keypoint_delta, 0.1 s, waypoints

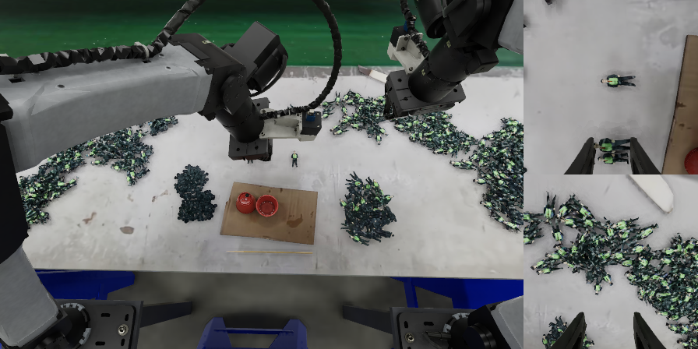R 236 467 298, -2 99 12, 98 0 18, 45. L -2 512 251, 31 95 2, -4 4 -100, 33. Camera 548, -2 93 36, 100 2 0

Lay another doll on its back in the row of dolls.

R499499501497501499506500500 L500521500493500497492504485
